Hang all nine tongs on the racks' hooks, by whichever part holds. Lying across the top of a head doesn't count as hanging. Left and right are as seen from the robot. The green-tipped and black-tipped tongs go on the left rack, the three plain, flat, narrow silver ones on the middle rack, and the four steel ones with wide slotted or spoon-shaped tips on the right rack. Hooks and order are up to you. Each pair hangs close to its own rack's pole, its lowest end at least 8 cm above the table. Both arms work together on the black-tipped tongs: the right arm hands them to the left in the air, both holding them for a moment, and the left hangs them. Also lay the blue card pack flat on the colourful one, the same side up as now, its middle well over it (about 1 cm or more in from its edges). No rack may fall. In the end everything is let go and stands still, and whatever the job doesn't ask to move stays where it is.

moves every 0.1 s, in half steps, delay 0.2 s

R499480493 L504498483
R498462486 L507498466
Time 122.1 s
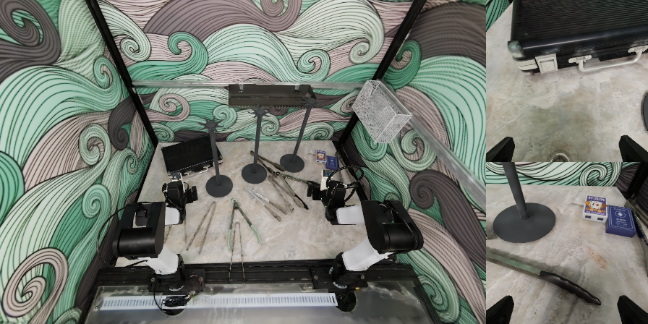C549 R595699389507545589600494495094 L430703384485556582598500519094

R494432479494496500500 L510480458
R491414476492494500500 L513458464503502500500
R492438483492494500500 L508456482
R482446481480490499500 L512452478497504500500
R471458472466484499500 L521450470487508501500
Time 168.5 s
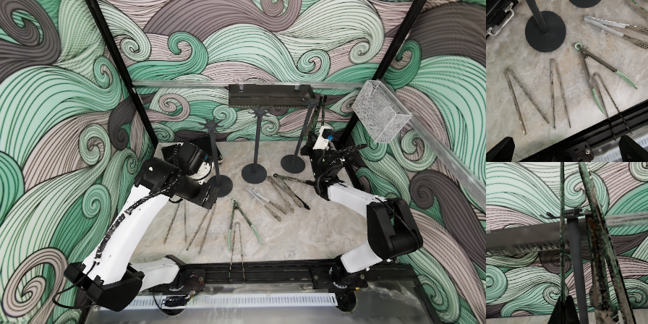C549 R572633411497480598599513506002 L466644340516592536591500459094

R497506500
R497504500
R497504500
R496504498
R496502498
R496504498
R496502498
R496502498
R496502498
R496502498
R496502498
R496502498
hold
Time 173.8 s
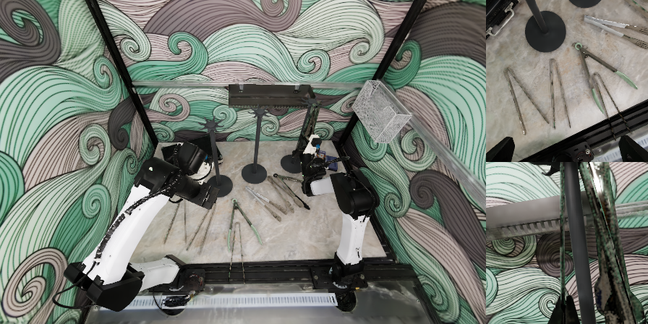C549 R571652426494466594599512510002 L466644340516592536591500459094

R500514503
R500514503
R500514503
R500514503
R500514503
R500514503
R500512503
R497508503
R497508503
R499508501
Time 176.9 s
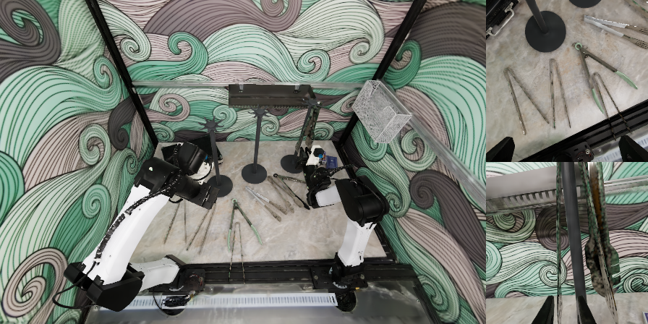C549 R575660414493480598599512510021 L466644340516592536591500459094

R572514496448506499500
R571530500439504499505
R569534504436504499505
R570532509434504499512
R572534507434504499510
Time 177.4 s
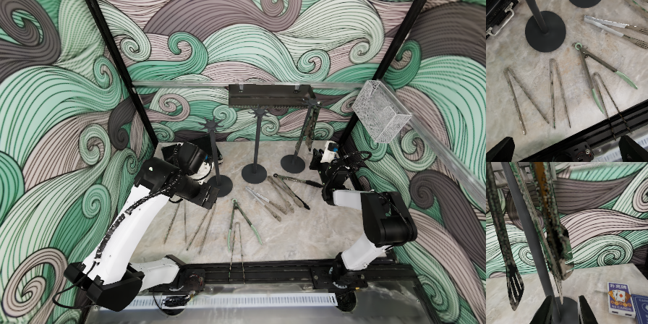C549 R591664413500512599599513499025 L466644340516592536591500459094

R572540507435504497519
R569548507438504497515
R563570515445504496527
R557586521449504498520
R568590527448508496528
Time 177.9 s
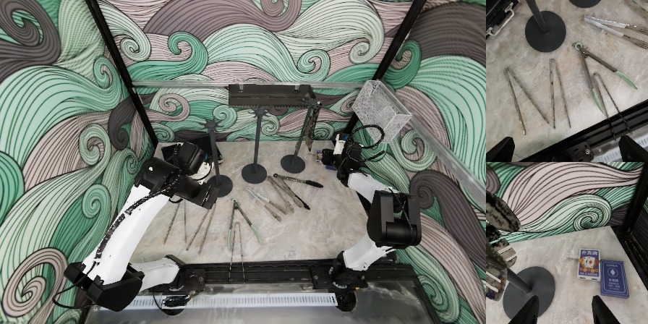C549 R607673416504549587599512488058 L466644340516592536591500459094

R581578537444512495518
R586560538447514492509
R582558528448514491500
R561560507456510491500
R543560496465508491500
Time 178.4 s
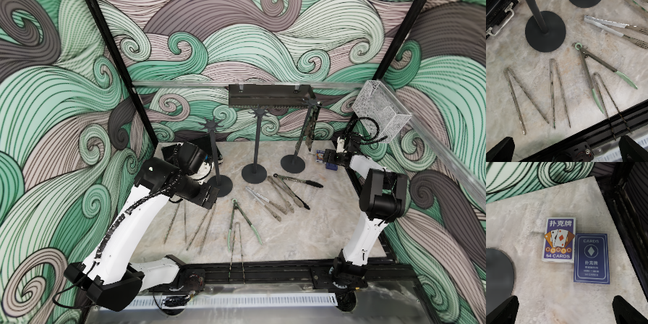C549 R622693424509577564597508477085 L466644340516592536591500459094

R526546490476504492500
R519524497489502491500
R517496506499500490500
R516478512505500490500
R515476513505500490500
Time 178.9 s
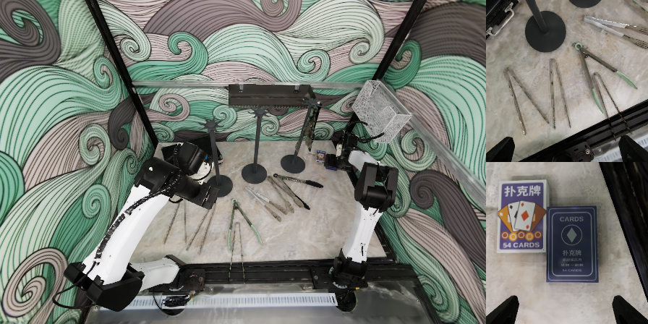C549 R626706421510587548596503473085 L466644340516592536591500459094

R515474513505500490500
R515476513505500490500
R515474516506500492500
R515474516506500492500
R515474516506500492500
R514476515506500492500
R514476515506500492500
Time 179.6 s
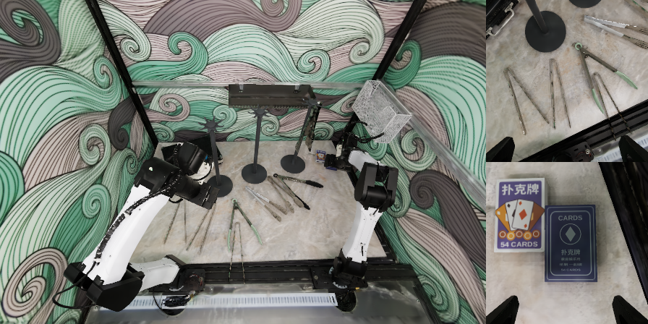C549 R626706421511587548596503473085 L466644340516592536591500459094

R514476515506500492500
R514476515506500492500
R514476515506500492500
R514476515506500492500
R512478513506500492500
R509484510505500493500
R505490506
R504492504
R503492506
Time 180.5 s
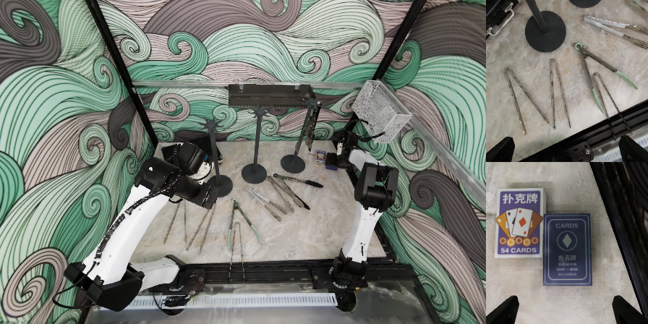C549 R627704422513586549596501473085 L466644340516592536591500459094

R503492506
R503492506
R503492506
R503492506
R503492506
R503492506
R501494504
R500494503
R500494503
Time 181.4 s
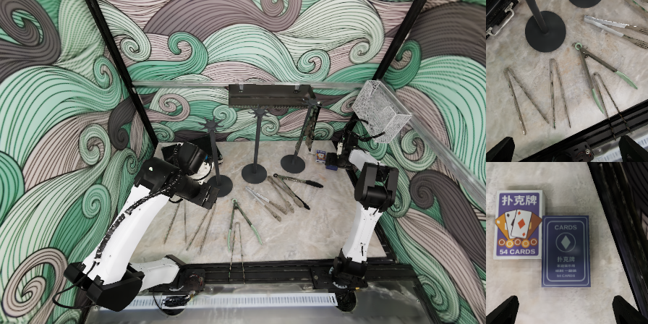C549 R628704423514586549596500473085 L466644340516592536591500459094

R501496501
R501500504
R502504509
R502506511
R502512511
R504518510
R501518507
R502518509
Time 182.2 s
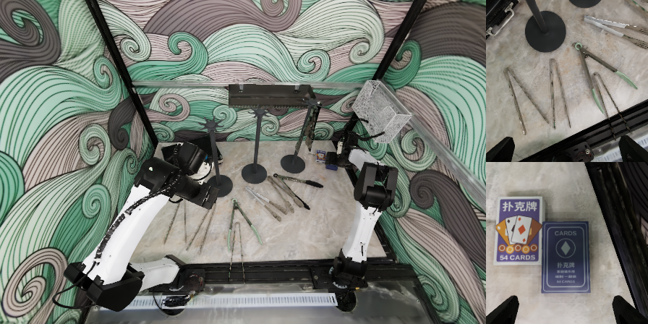C549 R628704425514585550596500473085 L466644340516592536591500459094

R502518509
R502514509
R501518504
R500520503
R500518503
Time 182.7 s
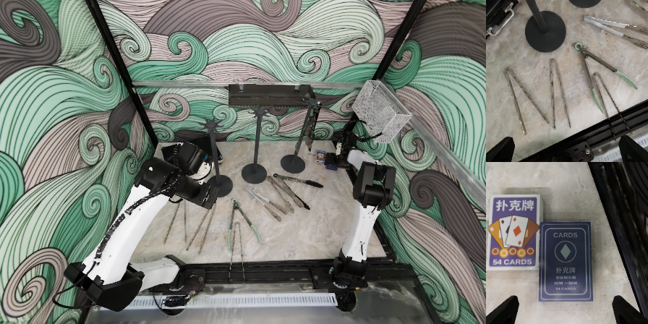C549 R629707426514585550596500473085 L466644340516592536591500459094

R500526500
R499530496
R497530494
R498534491
R498540489
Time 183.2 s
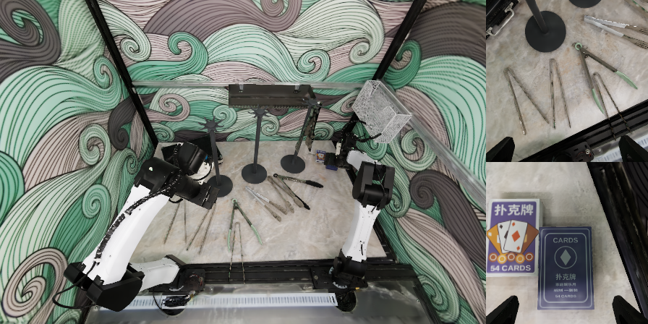C549 R629708427515584552596500473085 L466644340516592536591500459094

R496542487494500503500
R496546487491500502500
R496544487494500503500
R496540487494500503500
R496538487
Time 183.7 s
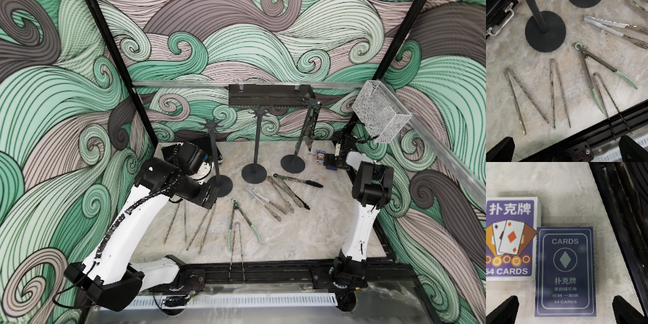C549 R629710428515584552596500473085 L466644340516592536591500459094

R496540487
R496540487494500503500
R495544486494500503500
R495544486494500503500
R495540486494500503500
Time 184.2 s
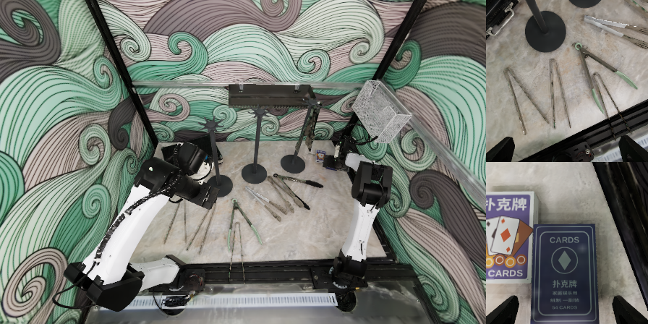C549 R629713428515584552596500473085 L466644340516592536591500459094

R495540486494500503500
R493542487494500503500
R495540486494500503500
R495542486494500503500
R495544486494500503500
